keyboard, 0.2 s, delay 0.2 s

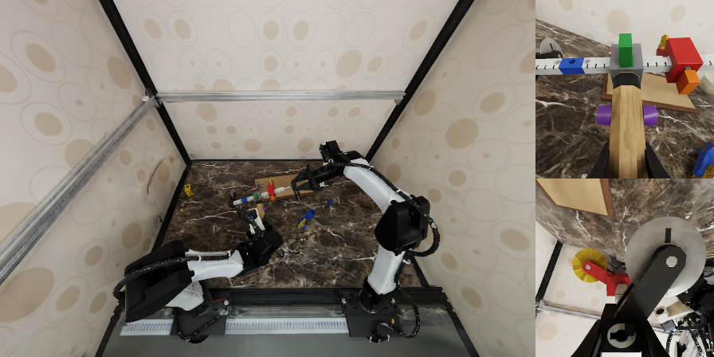R 116 575 436, -81 58 0, 16 22 -96, 30. L -23 668 331, 1 32 95, 94 -32 10, 28. Camera 799, 0 77 63, 100 0 0

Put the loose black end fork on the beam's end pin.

R> a2 x30 L> x28
